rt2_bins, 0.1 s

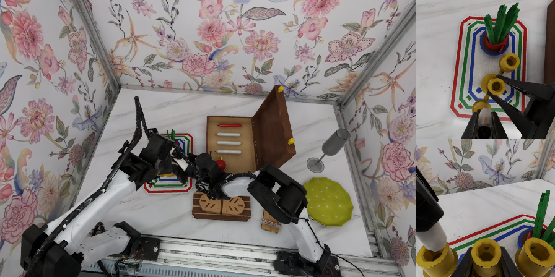R 296 214 98, 33 92 -19, 94 -34 0, 27. L 260 233 164, 55 9 -83, 20 -98 3, 14. Camera -101 41 899, 54 4 -84, 9 -100 2

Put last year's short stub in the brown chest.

0 128 128 128 128 128 128 222 127 128 131 128 130 128 255
